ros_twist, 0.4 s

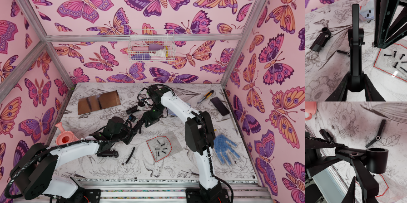R 326 -19 121, -21 43 -88, 63 -63 -46, 10. L 307 59 91, 55 -50 -66, -67 -74 0, 30. Camera -116 -51 884, 62 0 -78, 0 -100 -1

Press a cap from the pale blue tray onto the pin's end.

right_twist: {linear: {x: 0.001, y: 0.000, z: 0.000}, angular: {x: 0.00, y: 0.00, z: 0.00}}
right_gripper: {position: 0.000}
left_twist: {linear: {x: 0.000, y: 0.000, z: 0.000}, angular: {x: 0.00, y: 0.00, z: 0.00}}
left_gripper: {position: 0.000}
